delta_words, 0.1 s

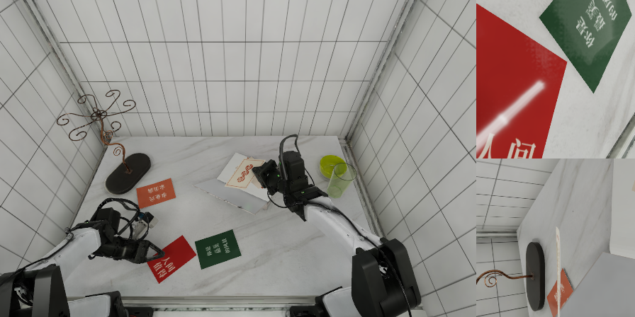R 54 667 512, -56 44 70, 42 88 -21, 1. L -250 805 286, 77 63 7, 61 -71 -36, 8. Camera 876, 0 76 65, 100 0 0

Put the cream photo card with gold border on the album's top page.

R right 12 down 26 away 21 tipaway 1 cw 2 tipleft 1 close 1 L open 1
